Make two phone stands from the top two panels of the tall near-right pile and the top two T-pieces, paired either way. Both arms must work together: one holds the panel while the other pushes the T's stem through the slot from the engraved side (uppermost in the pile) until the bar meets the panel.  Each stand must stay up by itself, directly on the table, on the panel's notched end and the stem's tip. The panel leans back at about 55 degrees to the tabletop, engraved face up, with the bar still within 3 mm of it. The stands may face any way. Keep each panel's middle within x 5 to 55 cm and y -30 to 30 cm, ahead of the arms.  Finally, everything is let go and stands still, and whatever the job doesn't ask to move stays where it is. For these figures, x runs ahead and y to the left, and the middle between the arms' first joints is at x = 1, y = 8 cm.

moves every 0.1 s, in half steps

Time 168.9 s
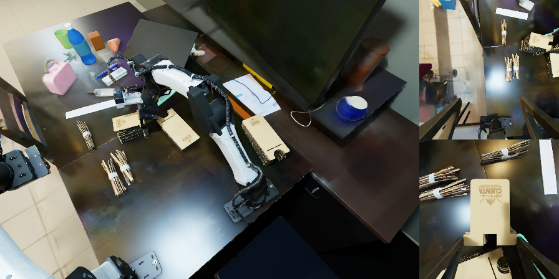C557 R435668381449584483468500595088 L394618301477588540584497555094

hold
hold
hold
hold
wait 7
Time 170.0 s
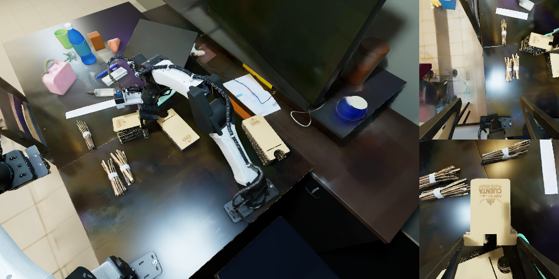C557 R435668381449585483468500595088 L394618301477588540584497555094

hold
R500472500
R500444500
R509446469499516502490
R520464439499532502490
R532494410496546499490
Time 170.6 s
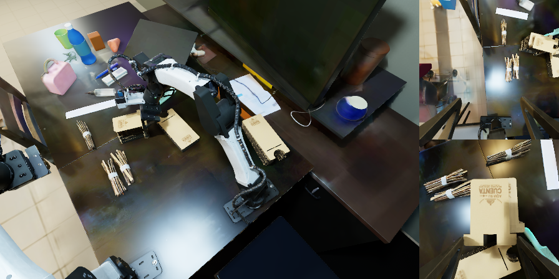C557 R441664373451586484474504597088 L394618301477588540584497555094

R515490410503554503490
R498484429509558510490
R498486440510564512490
R499494449509568512490
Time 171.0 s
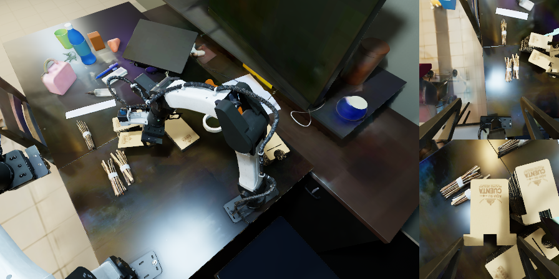C557 R447664354451587495496504600088 L394618301477588540584497555094

R500500453509570512490
R496508463509570512490
R497516471507570511490
R495528483507572511490
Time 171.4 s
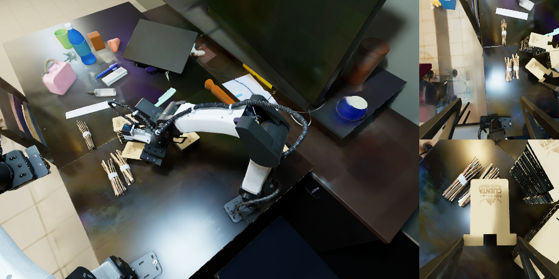C557 R451669341453588508522502598088 L394618301477588540584497555094

R494536492509572512490
R492544499509572512490
R490548505510572514490
R488550510509572516490
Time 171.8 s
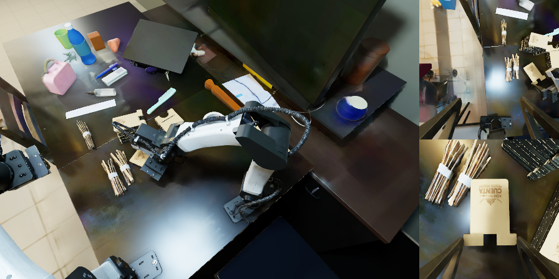C557 R454679336459589522548500588088 L394618301477588540584497555094

R486558510509572516490
R484552515508554513490
R480546520509538512490
R480532525509526510490
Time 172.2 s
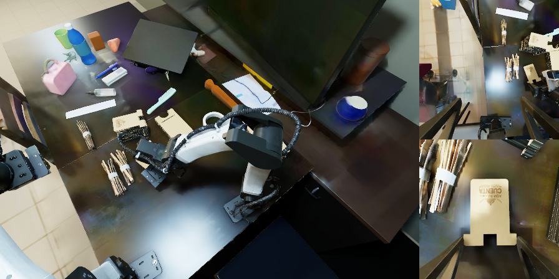C557 R455686335463588531565501576088 L394618301477588540584497555094

R477522524509518510490
R479520518508514507490
R482520515507510505490
R485516514508508503490
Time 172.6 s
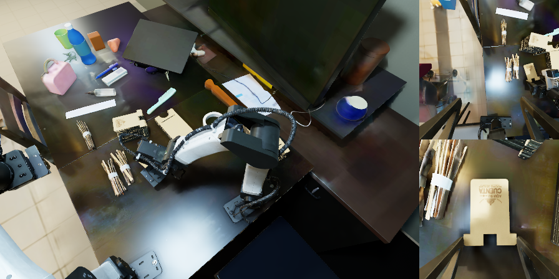C557 R453688336462586533567502574088 L394618301477588540584497555094

R486514514508508503490
R487514512508508503490
R489514513506508502490
R489514513506508500490
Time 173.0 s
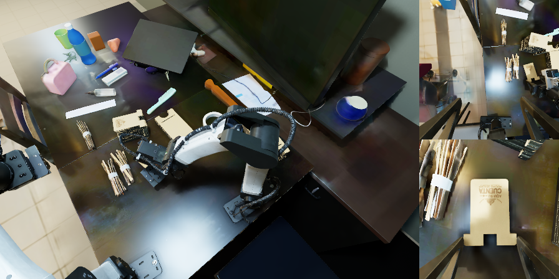C557 R453688336461586533567502574088 L394618301477588540584497555094

R489512513506508500490
R489512513506508500490
R489512513506508500490
R489512513506508502490
R489512513506508502490
R488508510506506502490
R488504510506506502490
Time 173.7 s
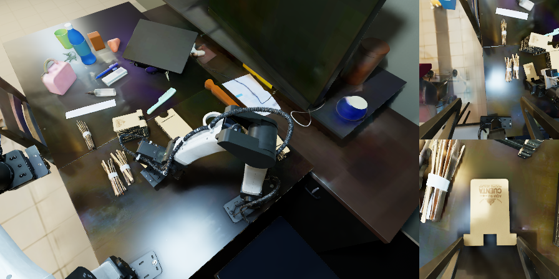C557 R453689336462586534568502573088 L394618301477588540584497555094

R488504509506506502490
R488504509506506502490
R488504509506504502490
R488504509506504502490
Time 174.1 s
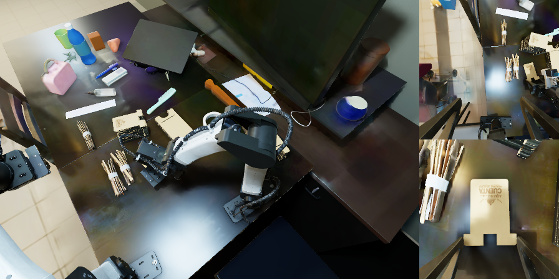C557 R453689336462586534568501573088 L394618301477588540584497555094

R488504509506504502490
R489504507506504502490
R489504507504504501490
R489504507504504501490
R489504507504504501490
R489508507504504501514
R489512507504504501508
R489512507504504501506
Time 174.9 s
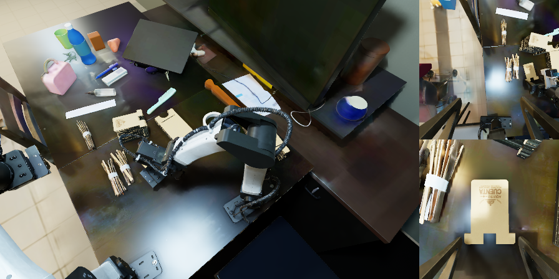C557 R453689336462586534569501573093 L394618301477588540584497555094

R489510507503504503500
R489508507503504503500
R491508507504504501500
R494464506
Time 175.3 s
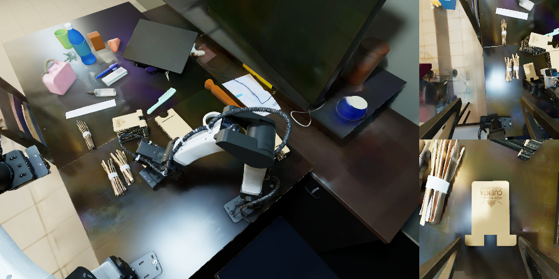C557 R452689337462586534568501573094 L394618301477588540584497555094

R494420506
R487398519504488501500
R474384531506472506500
R476400538505456504500
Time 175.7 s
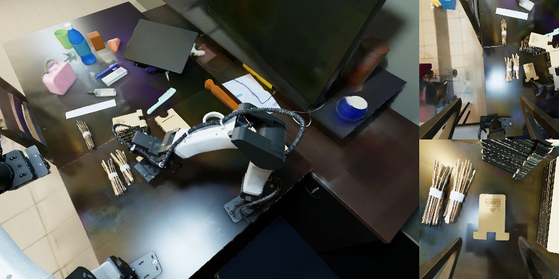C557 R450677339458584533564502577094 L394618301477588540584497555094

R483420541503448497500
R478426537501442496500
R473422533503436499500
R467428539502434501500
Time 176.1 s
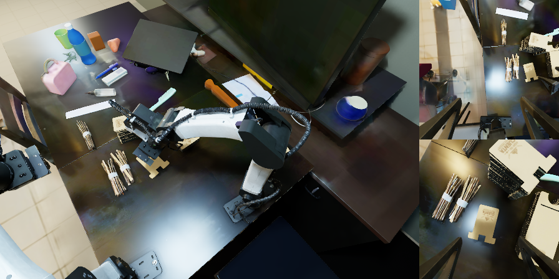C557 R448665347452584524545500589094 L394618301477588540584497555094

R467442545501434498500
R463466557499434496500
R463486563498432495500
R463496567498432495500
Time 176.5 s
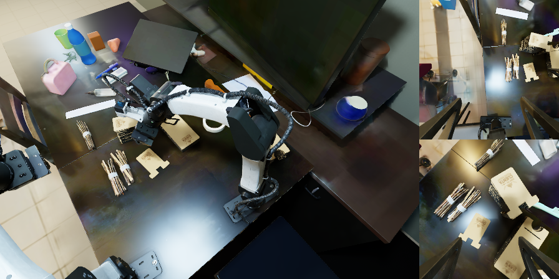C557 R443658359447584512520499598094 L394618301477588540584497555094

R462496571499432497500
R460496571498430499500
R462496571496430499500
R466512566496432499500
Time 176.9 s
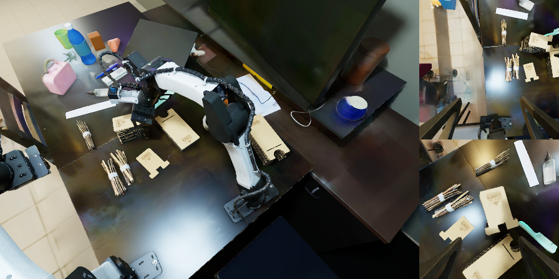C557 R435656375446584499491496599094 L394618301477588540584497555094

R474530561492434497500
R491542524489450496500
R506544496487466495500
R516536474487480495500
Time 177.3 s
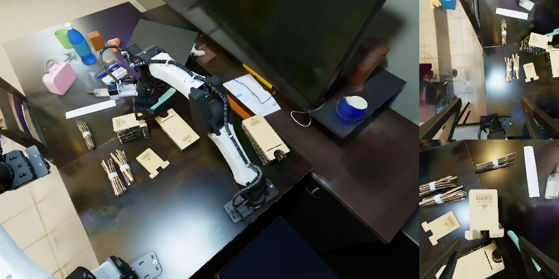C557 R433660383448585488471495595094 L394618301477588540584497555094

R508524477488486498500
R504522484490492499500
R500516487491494501500
R500516489491496501500
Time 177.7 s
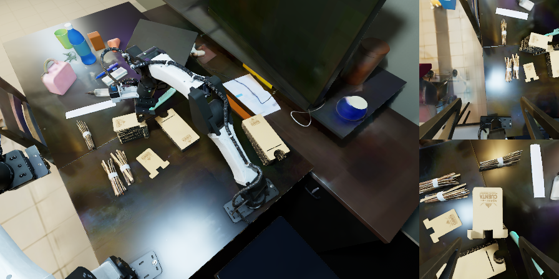C557 R434661382450585486468497595094 L394618301477588540584497555094

R500516489491496501500
R499510491493496502500
R498508493492496504500
R496508492492496504500
R496506492494496504500
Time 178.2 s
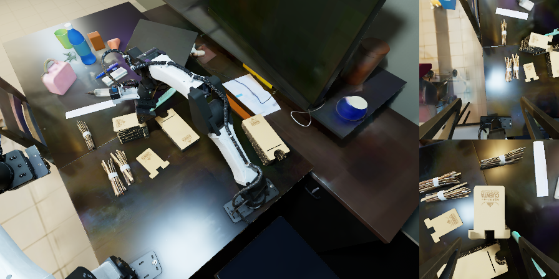C557 R434662382450586485468498595094 L394618301477588540584497555094

R496506494494496504500
R496504494494496504500
R495500496496496505500
R495500496496496505500
R495500496496496505500
R495500496496496505500
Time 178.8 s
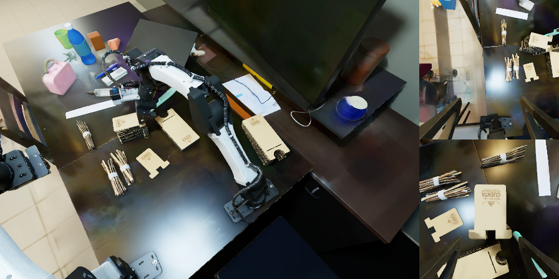C557 R434663381451586484468499595094 L394618301477588540584497555094

R495500496496496505500
R494500498496496505500
R496502499
hold
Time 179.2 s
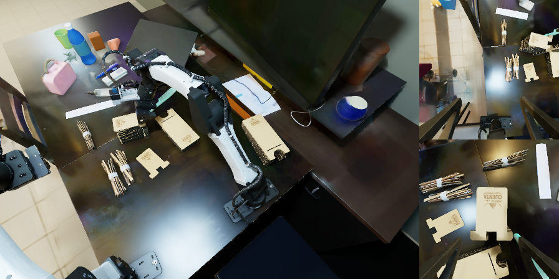C557 R434663380450585483466499594094 L394618301477588540584497555094

R499502502
R499504504
R501504504
R501510504
R500516506498502499500
R502522507496504499500
